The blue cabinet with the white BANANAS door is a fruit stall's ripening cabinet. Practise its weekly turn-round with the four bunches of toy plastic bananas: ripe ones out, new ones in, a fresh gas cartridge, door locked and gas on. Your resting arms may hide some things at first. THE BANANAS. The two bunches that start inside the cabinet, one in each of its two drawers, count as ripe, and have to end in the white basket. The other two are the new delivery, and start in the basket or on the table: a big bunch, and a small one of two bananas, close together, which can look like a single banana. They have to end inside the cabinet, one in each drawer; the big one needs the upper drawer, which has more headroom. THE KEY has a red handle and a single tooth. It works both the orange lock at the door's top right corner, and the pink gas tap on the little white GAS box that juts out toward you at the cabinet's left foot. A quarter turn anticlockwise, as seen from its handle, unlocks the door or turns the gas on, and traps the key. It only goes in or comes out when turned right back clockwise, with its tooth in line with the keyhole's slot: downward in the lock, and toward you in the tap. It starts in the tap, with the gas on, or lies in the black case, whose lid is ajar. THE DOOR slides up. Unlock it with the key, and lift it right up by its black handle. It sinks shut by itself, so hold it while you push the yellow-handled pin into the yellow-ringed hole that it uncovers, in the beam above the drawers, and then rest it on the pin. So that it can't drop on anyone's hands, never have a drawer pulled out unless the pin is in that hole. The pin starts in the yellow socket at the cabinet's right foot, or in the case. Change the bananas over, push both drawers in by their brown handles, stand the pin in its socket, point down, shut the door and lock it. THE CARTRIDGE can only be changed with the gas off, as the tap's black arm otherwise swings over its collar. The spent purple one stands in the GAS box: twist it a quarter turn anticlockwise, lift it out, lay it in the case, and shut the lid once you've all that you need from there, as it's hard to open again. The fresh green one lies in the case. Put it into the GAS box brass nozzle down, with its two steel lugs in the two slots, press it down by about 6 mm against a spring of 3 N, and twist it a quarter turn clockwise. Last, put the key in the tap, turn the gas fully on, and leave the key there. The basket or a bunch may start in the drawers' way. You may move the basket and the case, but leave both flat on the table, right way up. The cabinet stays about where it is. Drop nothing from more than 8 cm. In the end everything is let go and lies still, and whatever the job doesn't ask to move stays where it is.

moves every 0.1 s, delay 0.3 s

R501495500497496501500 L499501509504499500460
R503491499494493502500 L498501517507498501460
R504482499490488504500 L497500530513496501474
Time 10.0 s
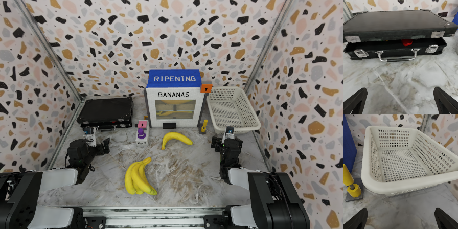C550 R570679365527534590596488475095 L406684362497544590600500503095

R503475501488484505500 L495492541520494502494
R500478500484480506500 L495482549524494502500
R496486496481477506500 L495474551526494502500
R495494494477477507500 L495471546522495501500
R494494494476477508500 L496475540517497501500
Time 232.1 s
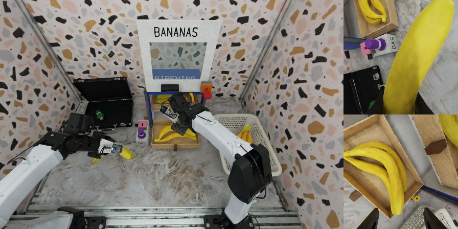C550 R514663365500587550551457575064 L438660341541582540484550415033

R504510501497498498500
R503509502498498499500
R503510503
R502510502
R502510501497498499500
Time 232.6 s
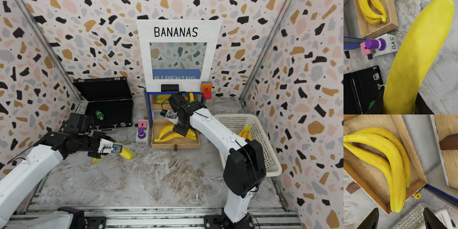C550 R517667364504590543544460580064 L438660341541582540484550415033

R501508500
R501506500
R501505499
R501503499
R502503499
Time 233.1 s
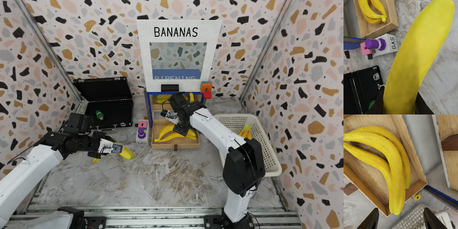C550 R517668365504590543543460581064 L438660341541582540484550415033

R502503499
R502503499
R501503499
R501503499
R501503499
R501503499
R501503499
R501503499
R501503499
R501502499
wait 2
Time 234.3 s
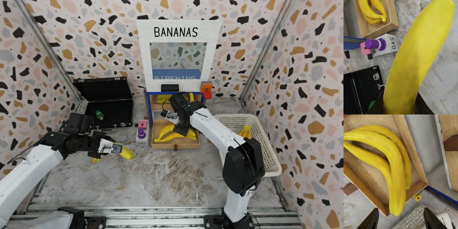C550 R517669365503591542542461582064 L438660341541582540484550415033

R500511505500502499500
R499522511501503499500
R499532517501504499500
R499536520502504500500
R500530522503504500500
R500524521504504501500
R500520520505503501500
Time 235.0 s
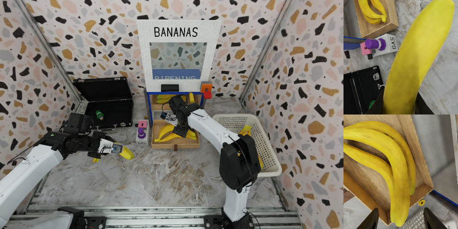C550 R517677366505592539542463583064 L438660341541582540484550415033

R501520518505502501500
R501513513504502500500
R500506510503501500500
R499499507503501500460
R500497505503501500460
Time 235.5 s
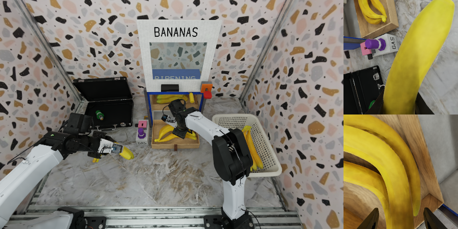C550 R517688372506592540545462581064 L438660341541582540484550415033

R500497505503501500460
R500497504503501500472
R500497504503501500474
R500497504503501500474
R500497504502501500474
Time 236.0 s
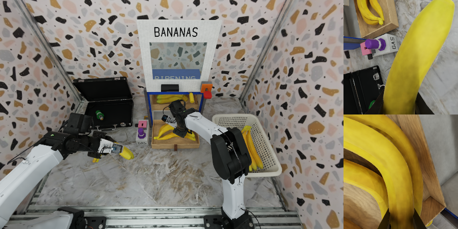C550 R517689373505591540545462581027 L438660341541582540484550415033

R500481501
R501465498
R502446486
R503431477504502500490
R514435468504507501490
R522443466504512501490
R529457466503516500490
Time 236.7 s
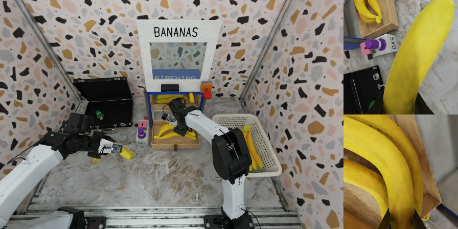C550 R518684372506592539545463581027 L438660341541582540484550415033

R524477474501513499490
R527483473500514499490
R530482473501516499490
R536476470502518500490
R541472471503521500490
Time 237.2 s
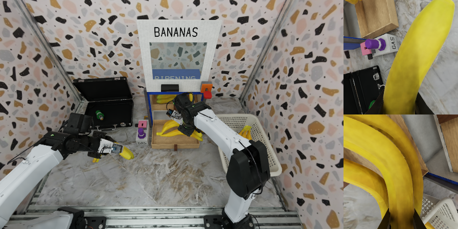C550 R524668361510591540553461575027 L438660341541582540484550415033

R543473472504522500490
R539480474503520499490
R541484474502521499490
R543486475502522499490
R538487479502519499490
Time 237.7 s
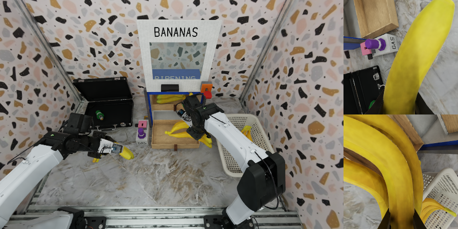C550 R536663352518591537568461563027 L438660341541582540484550415033

R539486478502520498490
R539486477502520499490
R536488479502518499490
R539488477502519498490
R539487476503520498490
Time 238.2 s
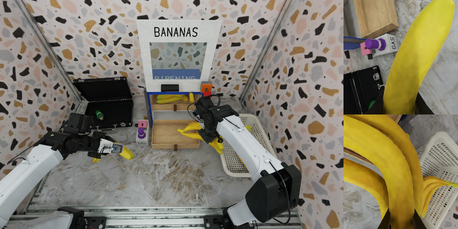C550 R549661345526591531580462545027 L438660341541582540484550415033

R535488479502518498490
R538489478502519498490
R540490479502520498490
R534492481502517498490
R536494482502518497490
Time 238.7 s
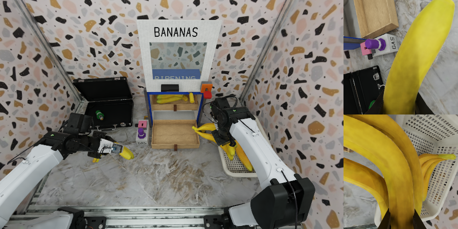C550 R563659339532592524589462525027 L438660341541582540484550415033

R537496484502519497490
R532496486502517497490
R532497488502516497490
R527499491502514497490
R525500493502513498490
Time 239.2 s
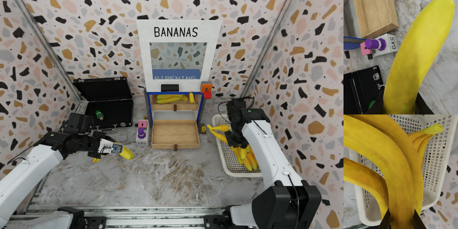C550 R576659334537592516592462504027 L438660341541582540484550415033

R523500495502512497490
R517500498501509497490
R514501499501507497490
R513500499501507497490
R513499498502507497490
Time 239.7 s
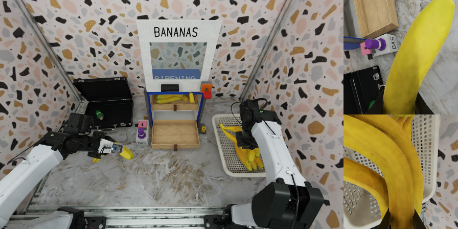C550 R586660331539591510592462488027 L438660341541582540484550415033

R513499498501507497490
R512499498501506497490
R512499498501506497490
R510498499501505497490
R507497499501504497490
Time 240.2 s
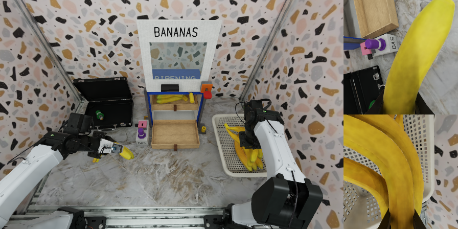C550 R590661331540591507591462482027 L438660341541582540484550415033

R505496499501503497490
R504495499501502497490
R505495499501502497490
R504495499501502497490
R504495499501502497490
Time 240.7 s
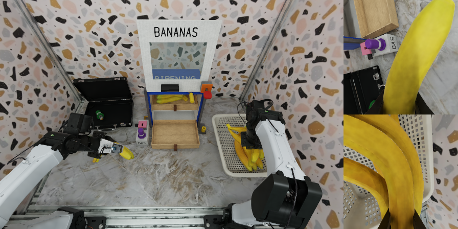C550 R591662331540592505590462480027 L438660341541582540484550415033

R504495499501502497490
R504495499501502497490
R504495499501502497490
R504495499501502497490
R503496500
R502496500
R501497500
R500497500
R500497500
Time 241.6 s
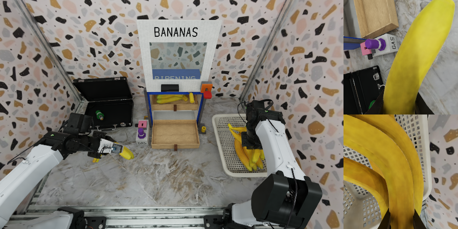C550 R592662331542591505589460478027 L438660341541582540484550415033

R500497500
R500497500
R500497500
R500497500
R500497500
R500497501
R500497500
R497501500501505500490 L512502505
R495505499501509500490 L525503511
R493510498500514500490 L536504517
R491514498499516500490 L540502523502497500490
R491516497498517500490 L535499525503495500490
R491518496498517500490 L534499526503494500490
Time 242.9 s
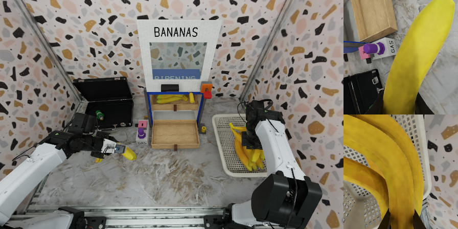C550 R592662331543590504587460472026 L442662342542583537482548414033

R492520495498516499490 L535499527503494500490
R493521495497514499490 L534499525503494500490
R495527494497510499490 L535500525503495500490
R497531493496507500490 L536500525503495500490
R498531494497504500490 L535500525503495500490
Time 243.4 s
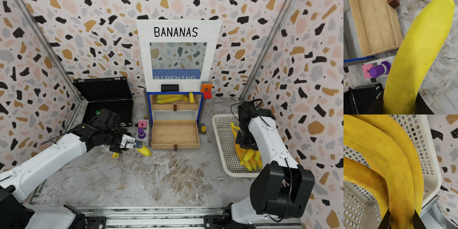C550 R589666332543590497580460456026 L459664348542583536481547414033

R499529498 L537501524503495500490
R499527500 L537501524503495500490
R499525500 L536500523503495499490
R499519500 L536501523503495499490
R499513500 L537502523502495500490
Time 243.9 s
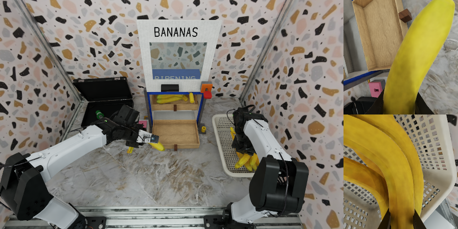C550 R588676331543590492577459451026 L474666355541584536481546413033

R499508499 L536502523502496500490
R499508497 L535503521502496500490
R499508496497499500490 L529505516501496501490
R499508496496499500490 L525505514500496502490
R499507495496499500490 L521505511500496502490
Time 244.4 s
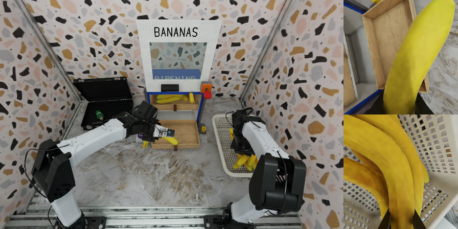C550 R588679332543590493576460449026 L490667363542583537483548414033

R499507495496499500490 L513505508500497502490
R499507495496499500490 L509505506500497502490
R499507495496499500490 L508505506500497502490
R499507495496499500490 L509505507500497502490
R499507495496499500490 L509505505500498502490
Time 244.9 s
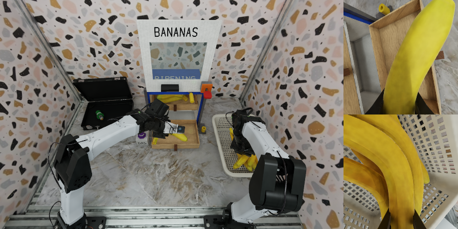C550 R588679332543590493576460449026 L500668367542582538484548414033

R499507495496499500490 L508506504500498503490
R499505496 L508505504500498502490
R499502498 L508505505500498502490
L505505503500497502490
L502505502500497502490
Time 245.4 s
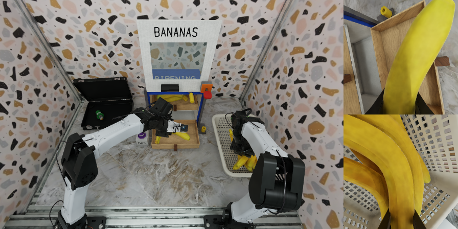C550 R588681331543590491576459451026 L503668369542582538485548413033

L500505501500498502490
L500504502
L500504502
L501504502
L501504502
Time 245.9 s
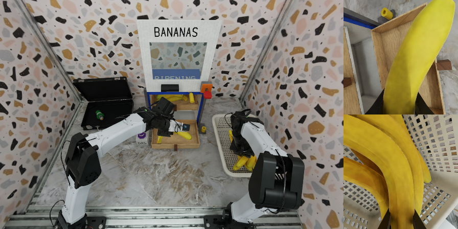C550 R588681331543590491577458451026 L505668369541583538485547413033

L501504502
L501504502
L501504502
L501504502
L500502501
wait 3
R500504500 L500503514
R500508500 L501506526
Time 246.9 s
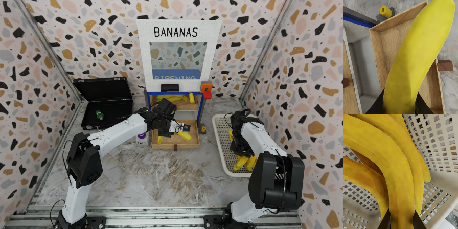C550 R588681330543590490577458451026 L505669370540583538485547413033

R500508501 L501510530
R500506502 L497514526
R500504503502501500525 L494515521499501501490
R500504503501501500525 L497511519
R500504503501500501521 L500521514
R500503502 L500533509
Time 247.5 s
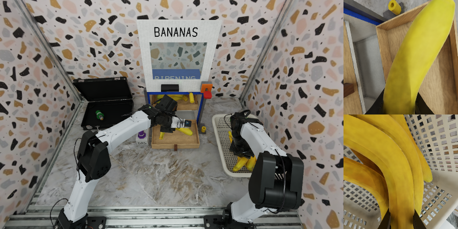C550 R588682330543590490577457452027 L506672378539583540487548413033

R500502502 L499530505
R500502502 L500532504
R500502502 L501530505
R500502502 L500522505
R500502501 L500515504
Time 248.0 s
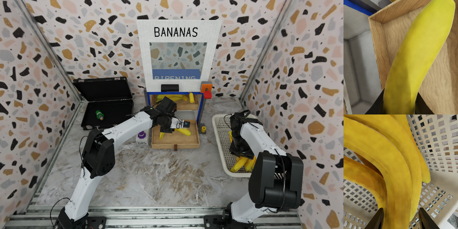C550 R588683330543589490577457452050 L506680382538584539486547413033

R494490502 L500508505
R487478503 L500504504
R483468503 L499505502
R483465504 L498506502
R485470499500503501500 L498506502
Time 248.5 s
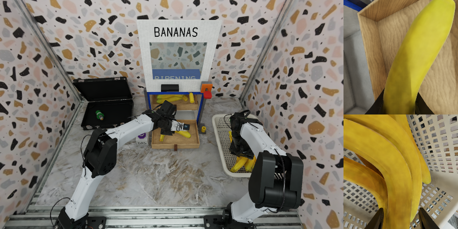C550 R588682330544589490577457452050 L506686383539583540486548413033

R487475495499503501500 L498506502
R490481495498503501500 L498506501
R491484495499503501500 L498506501
R492486496499503501500 L498506501
R492488497 L498506501
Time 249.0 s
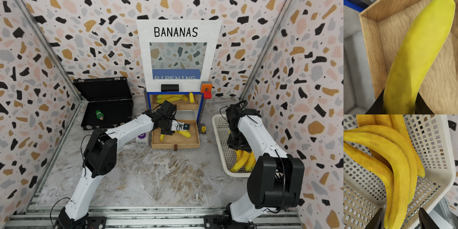C550 R583671333544589493577458453050 L506685383539583540486548413033

R493488499 L498506501
R493489499 L498506501
R493489499 L498506501
R494490499 L498506500
R495492499 L498506500
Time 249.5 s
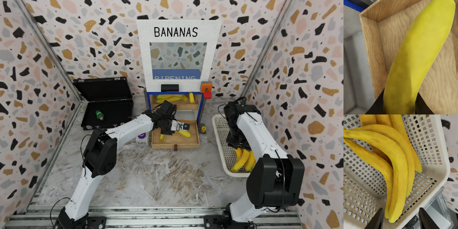C550 R581667333544589492577457452050 L506685383540583540486548414033

R496495499 L498506500
R496497499 L498506500
R496497499 L498506500
R497497500 L498506500
R497497500 L498506500
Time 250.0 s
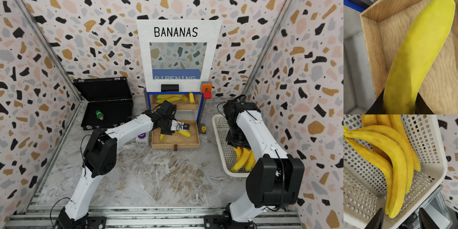C550 R580665333544589491577457452050 L506685383540583540486548414033

R497497500 L498506500
R497497500 L499504500
R497497500 L500503500
R497497500 L500502499
R497498500 L500502499
R498499500 L500502499
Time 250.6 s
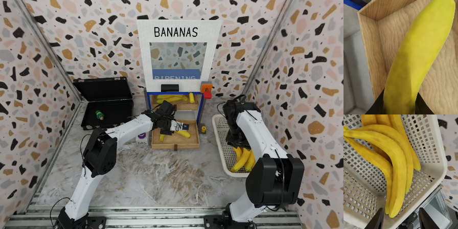C550 R580665333544589491576457452050 L506686383540583539486548413033

hold
hold
hold
hold
hold
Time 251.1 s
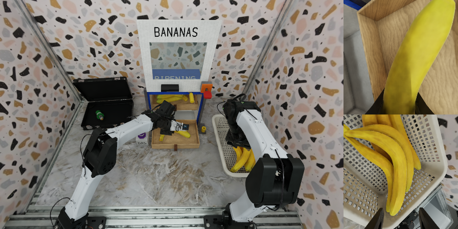C550 R579664333544590491576458451050 L506687383540583539486548413033

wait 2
R499499501504503502500 L500500500500500500530
R498497503508505504500 L500500500500500500530
R497495505514509506500 L500500501500500500526
R496492507520511507500
R497489507524513508500
R497490507524514508500
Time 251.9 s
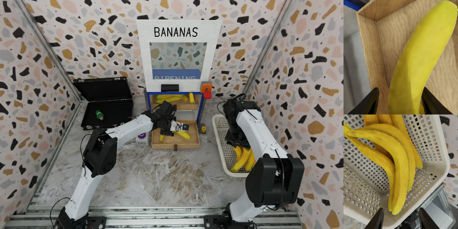C550 R578664333541591491576460449050 L506687383540583539485548413061

R497492508523515509500
R496494510523515509500
R496494510524514509500
R496493511525514510500
R497491512525513510500 L494487494
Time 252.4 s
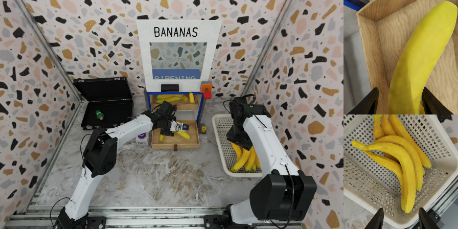C550 R576660337533594508570482431050 L506687383540583539485548413062

R497490514525513510500 L488474488
R498493513519510508500 L487473487
R498493513518509508500 L485458483502497499500
R499493512518508508500 L485445482504495497500
R499493511518508507500 L484442479504494497500
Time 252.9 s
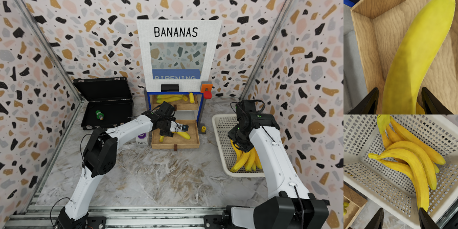C550 R574657340525593527558508419050 L504688382539584537485546412062

R499489511521509509500 L488449479504487497500
R498487514523510510500 L493461479504480497500
R498487515525510512500 L498476477503475496500
R497486516526510512500 L502482477503473496500
R497485517527509513500 L501481483506471493500
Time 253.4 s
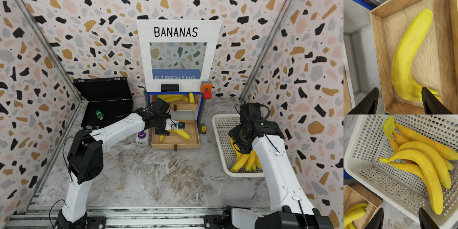C550 R572654343520590540548527416050 L499675377538582542492548413062

R496483518528509513500 L500477488508470491500
R497481519528508513500 L499476490510470489500
R497480520528508514500 L501475491512470487500
R497478520529507514500 L502478490513470486480
R497478520529506514500 L502479490513471485480
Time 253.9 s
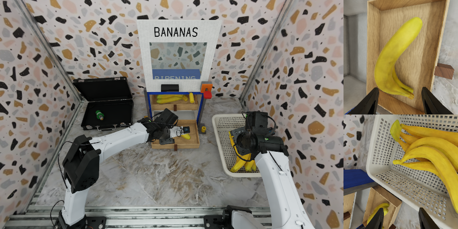C550 R571651346514581557533550420050 L500676367528583549512547413062

R496476519530505514500 L502480491514471483489
R497474519530505514500 L501479492515471482500
R497472519530504515500 L500478492515472481500
R497470519531503515500 L501477492516473480500
R496469518531501514500 L501477492516474479500
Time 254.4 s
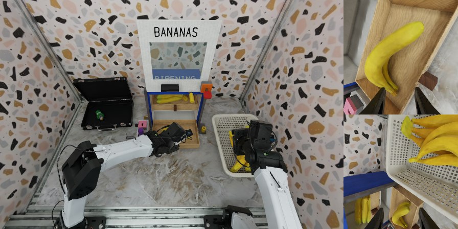C550 R569647351506564576512575435050 L501679359517576563544551426042

R495468517532500514500 L501477492517474478500
R495466516532499514500 L501478491517475477500
R496464515533498513500 L500480491517476477500
R496461514533497513500 L500485491517477476500
R495459513534496512500 L500489491517477476500
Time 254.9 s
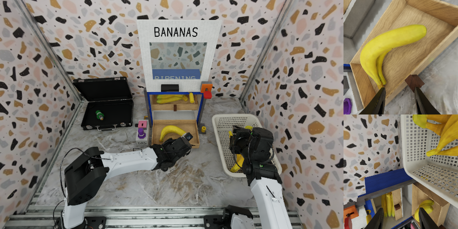C550 R568642355500544590493590457050 L503681353511565575569549447042

R494458512534495512500 L500494491517478476500
R494459510534495512500 L499500490517478477500
R495461507531496510500 L498506489516479477500
R496460503529496508500 L497508488516480477500
R497461500524497503500 L497507489516481477500
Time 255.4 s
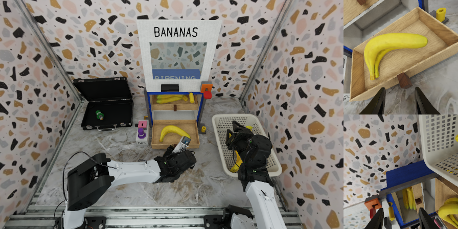C550 R566637359492518598475595481050 L506681348508552585589535470042

R498466497519498500500 L497506489517481476500
R498472495515499498500 L496510505515483479500
R499480494511500498500 L494513520513486483500
R499484494509500497500 L492508522510489488500
R500487494508500497500 L492501528508491492500
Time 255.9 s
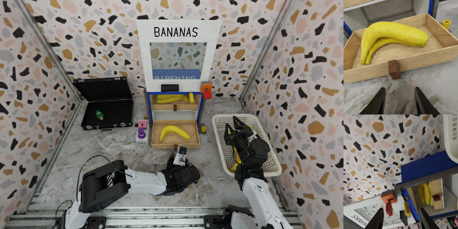C550 R566630361489498599465594498050 L508689343503539592598515490042

R501487494508500497500 L494496530507494494500
R500487494508500497500 L497492522506496496500
R499487494508500497500 L499492513505497498500
R499488494508500497500 L502490504504498498467
R500488494508500497500 L503490500503499499467
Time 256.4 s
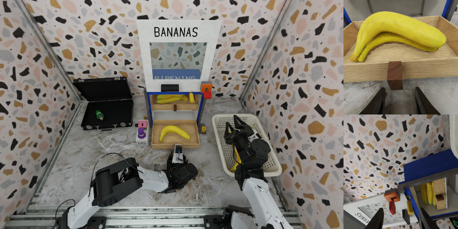C550 R566628361489496599465594500050 L507696352499533595600504500042

R501488494508500497500 L502492499503499499483
R500488495508500497500 L501493499503499500494
R499488495507500497500 L501493499503499500494
R500489495507500497500 L501493499503499500494
R500490495507500497500 L501493499503499500490
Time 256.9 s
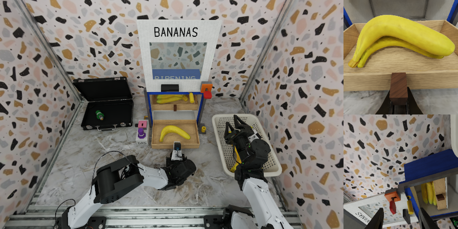C550 R566628361489495599465594500050 L506696355498531595600502501016

R500490495507500497500 L501493499503499500490
R500489495507500497500 L501493499503499500490
R500490495507500497500 L500493499
R500490495507500497500 L500492514505499500490
R500490495507500497500 L500492528508499500490
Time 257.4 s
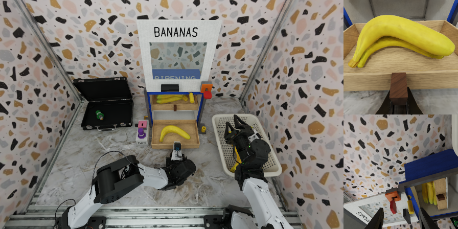C550 R566628361489495599465594501050 L506696355498531595600502502016

R500490495507500497500 L500491542508499500490
R500490495507500497500 L502490548507500501490
R500490495506500497500 L502491540504501501490
R500489496505500497500 L502491539503501501490
R500490497504500498500 L502490540
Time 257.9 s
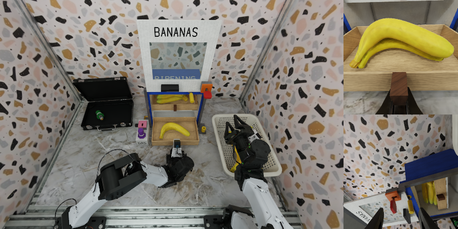C550 R565628361489494599465594501050 L506696362497525597600501503016

R500491498504500498500 L502490536
R500493498504501498500 L502490539
R500493498503501498500 L502490541
R500494498503501498500 L503490537
R501495498 L503489539502502501490
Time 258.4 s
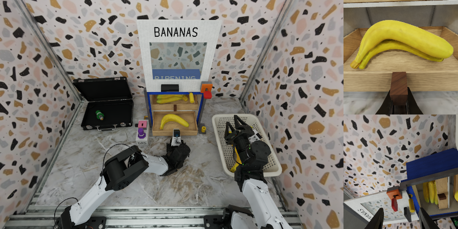C550 R565627360488492599465594504050 L506696377496523597600501503016

R500495498 L502488538503501501490
R500495498 L502488532503501501490
R500495498 L503487530501501501490
R500495498 L501486526499501501490
R500495499 L501485524
